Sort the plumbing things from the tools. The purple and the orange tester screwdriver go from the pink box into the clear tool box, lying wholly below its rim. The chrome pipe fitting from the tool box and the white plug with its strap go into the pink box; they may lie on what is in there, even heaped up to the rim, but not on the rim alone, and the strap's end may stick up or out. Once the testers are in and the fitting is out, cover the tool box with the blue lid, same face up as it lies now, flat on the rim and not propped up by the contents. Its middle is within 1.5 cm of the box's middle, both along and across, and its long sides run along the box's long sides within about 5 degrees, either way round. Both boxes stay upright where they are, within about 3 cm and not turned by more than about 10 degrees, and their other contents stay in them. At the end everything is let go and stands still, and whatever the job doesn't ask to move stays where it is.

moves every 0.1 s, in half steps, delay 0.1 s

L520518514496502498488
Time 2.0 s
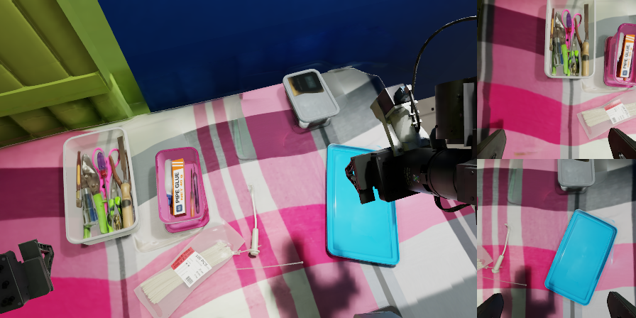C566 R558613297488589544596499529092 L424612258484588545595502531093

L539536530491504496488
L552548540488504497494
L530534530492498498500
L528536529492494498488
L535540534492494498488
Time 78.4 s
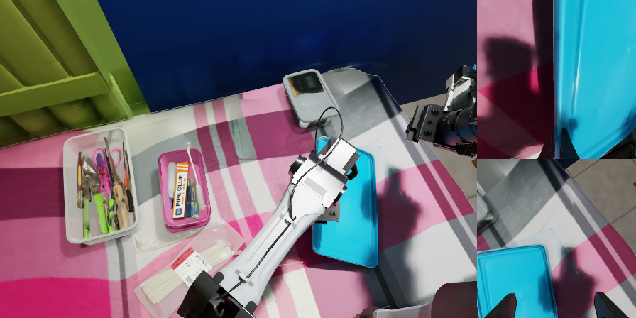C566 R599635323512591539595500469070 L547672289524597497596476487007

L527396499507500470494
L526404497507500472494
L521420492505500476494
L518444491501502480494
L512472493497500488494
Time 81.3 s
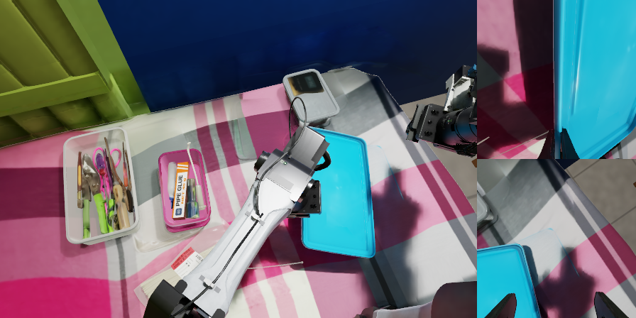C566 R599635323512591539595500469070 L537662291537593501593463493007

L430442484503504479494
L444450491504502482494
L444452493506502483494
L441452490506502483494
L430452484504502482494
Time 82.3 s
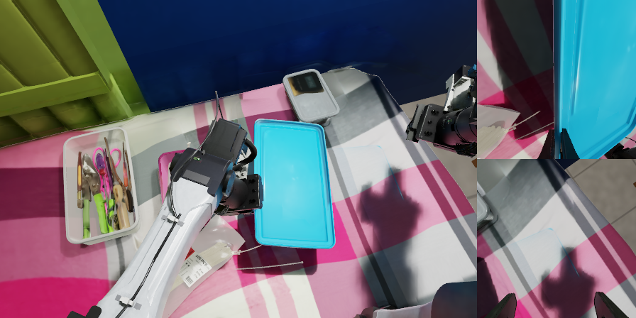C566 R599635323512591539595500469070 L509657291545589502589455501007

L444462487507504490494
L440464482506504492494
L427466481504502491494
L444466487506502492494
L445466485508502493494
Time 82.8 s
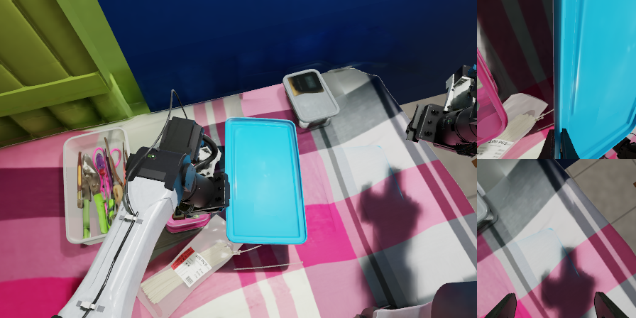C566 R599635323512591539595500469070 L495656292545589504589454504007

L442468483506504492494
L429466482506502492494
L446466488509502491494
L449468487509504491494
L443466484509504491494
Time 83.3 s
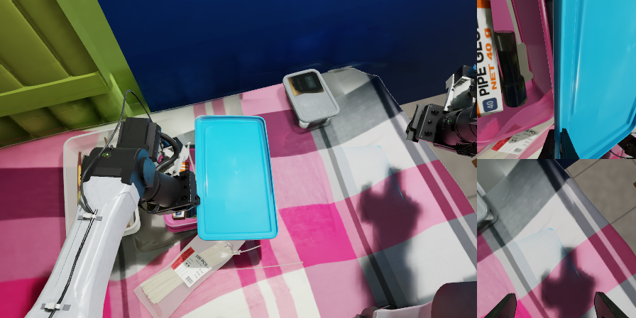C566 R599635323512591539595500469070 L480656293545589506589454508007

L432466485509502491494
L449468491510502494494
L451466492510504494494
L445466494510504494494
L429466500512502493494
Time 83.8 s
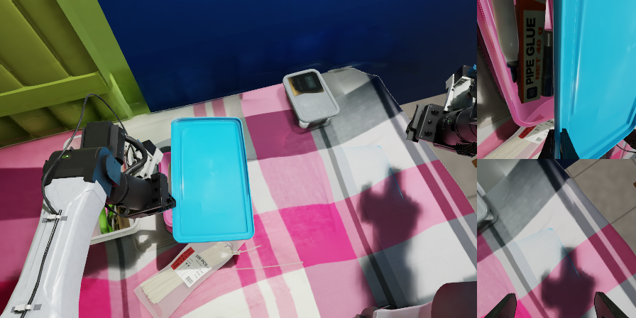C566 R599635323512591539595500469070 L466656290546589506588454511007

L446470506512502493494
L449478505510504494494
L445484505506504492494
L431488505506502492494
L420492506508498493494
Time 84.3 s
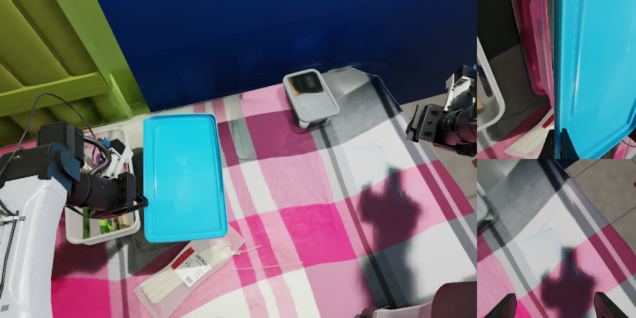C566 R599635323512591539595500469070 L451654291546589509588454513007

L422494505510498494494
L436494505510500494494
L436500505508500493494
L433504506507500494494
L445504505507500494494
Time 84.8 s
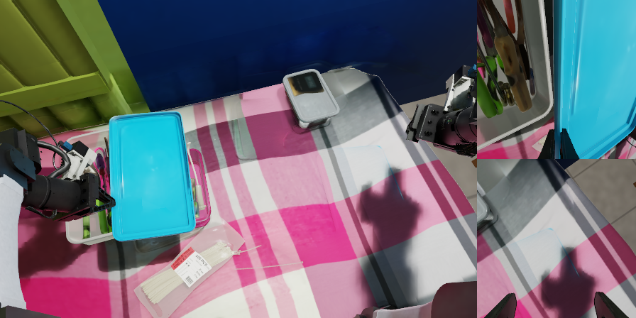C566 R599635323512591539595500469070 L435656291545588512587453517007

L441506503509500495494
L437506503509500495494
L443504504509500495494
L438508504507498494494
L443506504506498496494
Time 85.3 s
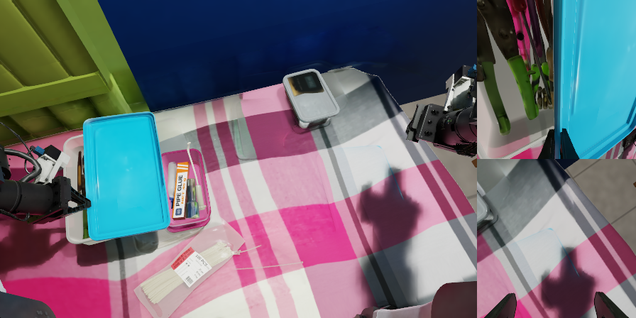C566 R599635323512591539595500469070 L420660291545588515586452521007

L443506504508498497494
L464500501506500496494
L471498501506502496494
L476496504506502496494
L474498503506502496494
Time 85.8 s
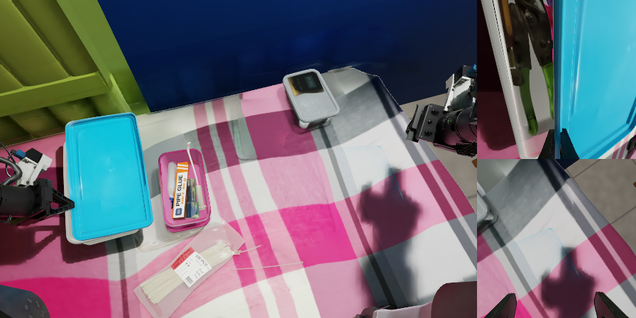C566 R599635323512591539595500469070 L410663292545588518585452522007

L476498500504500495494
L480498499506500496494
L484496501506500496494
L484494501506500496494
L483496503506500496494
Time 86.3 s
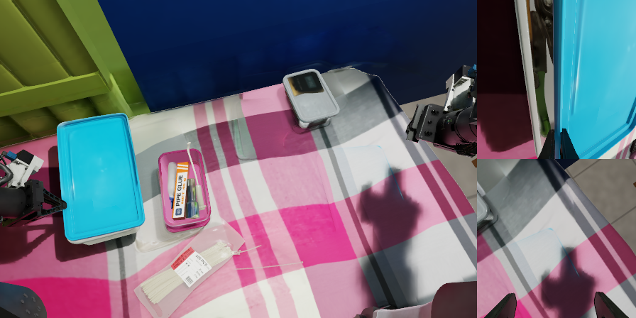C566 R599635323512591539595500469070 L406664292544588519585452523007

L486496502
L493494501
L497492501504502495494
L502490501504502495494
L502490501
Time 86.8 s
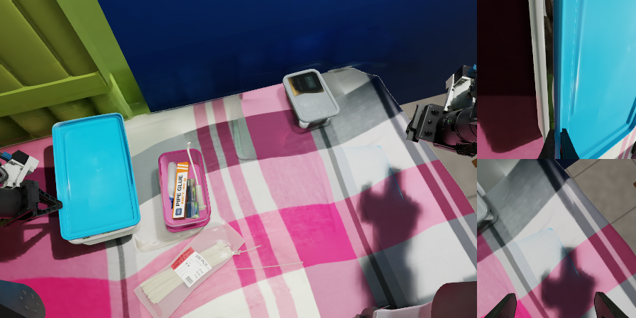C566 R599635323512591539595500469070 L403665292544588519585452524007

L503490499
L503490499
L502492501
L503492504
L505494504
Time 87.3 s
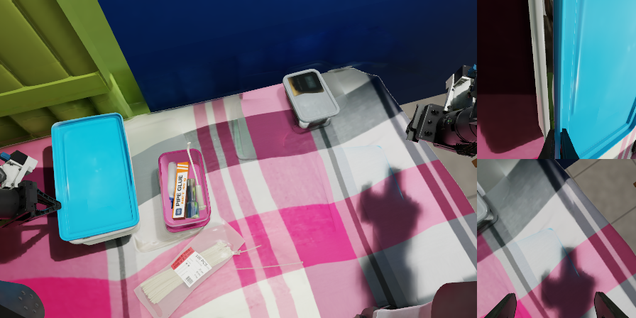C566 R599635323512591539595500469070 L403664292545587520584451523007

L503498504
hold
hold
hold
hold
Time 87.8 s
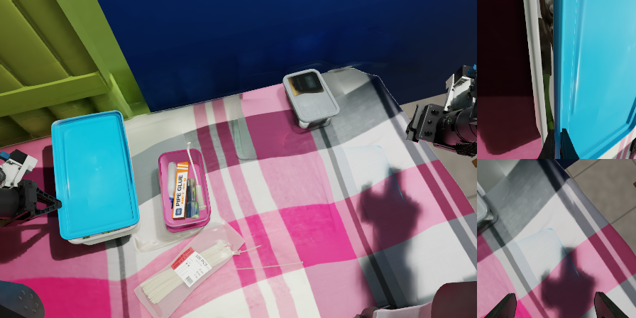C566 R599635323512591539595500469070 L404664292546586521584450522007

hold
L502508496497500501494
L503518493
L504522491496500500494
L506522487494500499494
L502514490496500500494
L502514490
L502518492493500501494
